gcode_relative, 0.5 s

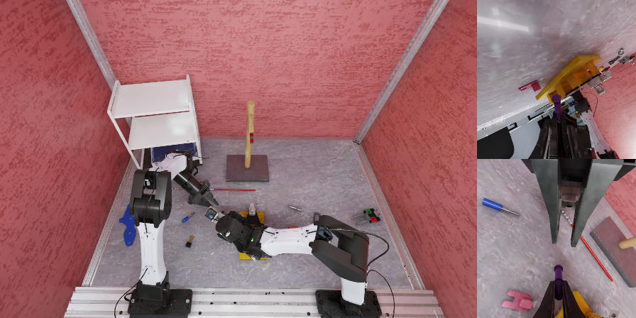R 270 105 80, 74 38 -56, 66 -58 48, 8. L 314 151 88, -38 -70 -60, 54 -70 47, 18. Camera -116 57 901, 63 0 -77, 1 -100 1

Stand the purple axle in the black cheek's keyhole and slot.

T1 G91 G1 X-22.3 Y-35.1 Z10.4 A-12.0 B12.8 C8.8 S0.0
T2 G91 G1 X-18.3 Y-57.8 Z2.4 A-9.9 B-16.8 C-5.0 S16.8
